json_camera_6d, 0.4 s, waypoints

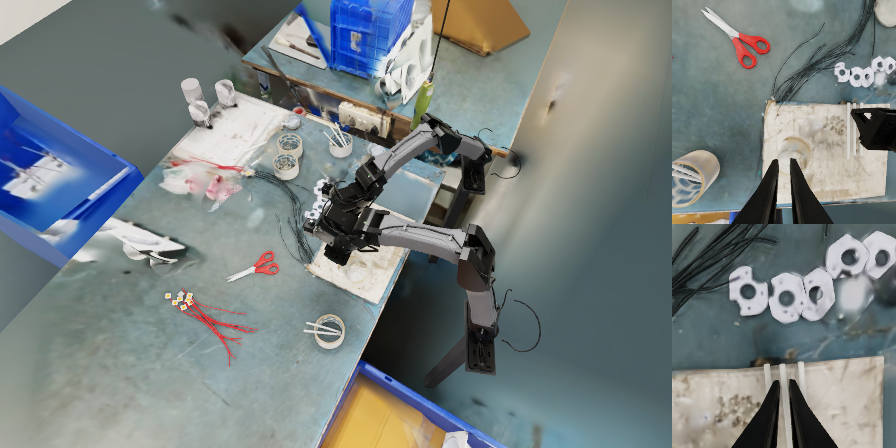R 25 -28 1354, -34 33 88, 49 -73 47, 12. L -10 73 1142, -33 25 91, 42 -82 38, 14. Camera 1161, 0 -52 -85
{"right": {"position": [0.025, -0.028, 1.354], "rotation": [-0.799, -0.595, -0.084, 0.495, -0.731, 0.470], "gripper": 0.012}, "left": {"position": [-0.010, 0.073, 1.142], "rotation": [-0.843, -0.511, -0.169, 0.423, -0.823, 0.378], "gripper": 0.014}}

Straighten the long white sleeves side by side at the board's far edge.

{"right": {"position": [0.026, -0.060, 1.291], "rotation": [-0.763, -0.636, -0.111, 0.490, -0.683, 0.542], "gripper": 0.012}, "left": {"position": [-0.010, 0.074, 1.142], "rotation": [-0.843, -0.511, -0.168, 0.423, -0.823, 0.378], "gripper": 0.012}}
